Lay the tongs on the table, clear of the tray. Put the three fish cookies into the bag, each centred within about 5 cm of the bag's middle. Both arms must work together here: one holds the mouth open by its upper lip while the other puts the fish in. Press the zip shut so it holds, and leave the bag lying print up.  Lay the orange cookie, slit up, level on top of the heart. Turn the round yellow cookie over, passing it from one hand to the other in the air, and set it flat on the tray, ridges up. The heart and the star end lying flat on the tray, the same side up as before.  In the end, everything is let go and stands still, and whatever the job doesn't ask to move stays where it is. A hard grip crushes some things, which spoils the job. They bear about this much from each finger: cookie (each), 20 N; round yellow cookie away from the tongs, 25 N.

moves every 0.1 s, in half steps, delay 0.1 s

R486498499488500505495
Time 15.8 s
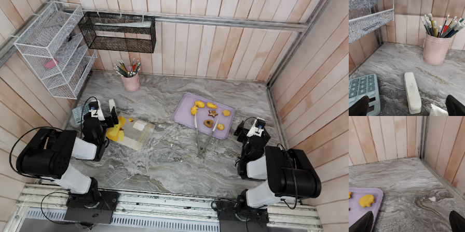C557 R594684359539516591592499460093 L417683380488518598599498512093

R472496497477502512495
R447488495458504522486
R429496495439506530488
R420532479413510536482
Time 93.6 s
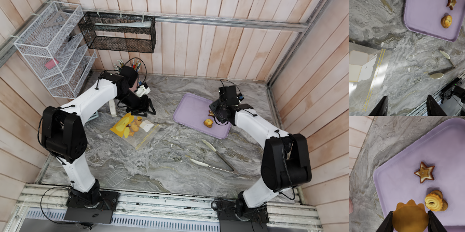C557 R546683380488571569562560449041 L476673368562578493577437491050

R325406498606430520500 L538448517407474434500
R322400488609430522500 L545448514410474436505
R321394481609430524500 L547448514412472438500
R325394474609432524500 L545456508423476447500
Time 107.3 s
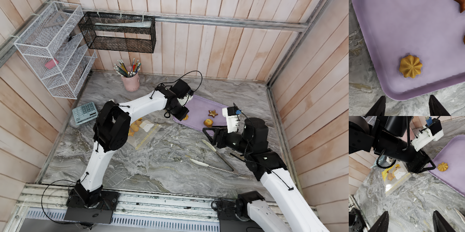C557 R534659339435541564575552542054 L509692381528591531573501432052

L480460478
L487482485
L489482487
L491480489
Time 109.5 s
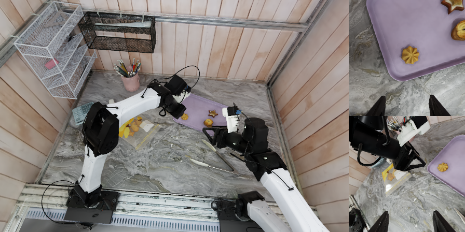C557 R534659339435541564575552542054 L506687378528591531573500432052

done
